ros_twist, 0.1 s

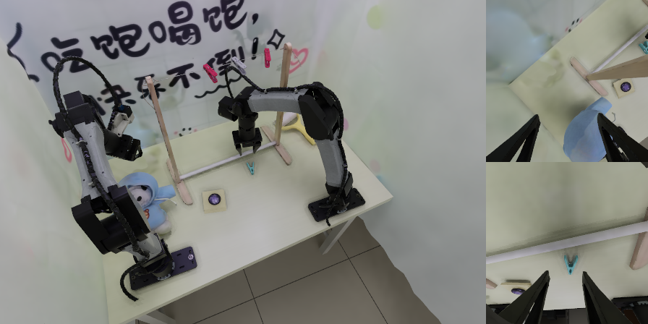R 293 -80 65, -8 0 -100, -18 -98 1, 50. L 298 307 239, 36 -23 -90, -58 -82 -2, 79. Camera -295 157 878, 55 -20 -81, -35 -94 0

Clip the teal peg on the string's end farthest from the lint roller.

right_twist: {linear: {x: 0.010, y: -0.004, z: -0.015}, angular: {x: 0.06, y: 0.18, z: -0.04}}
right_gripper: {position: 0.050}
left_twist: {linear: {x: 0.000, y: 0.000, z: 0.000}, angular: {x: 0.00, y: 0.00, z: 0.00}}
left_gripper: {position: 0.080}
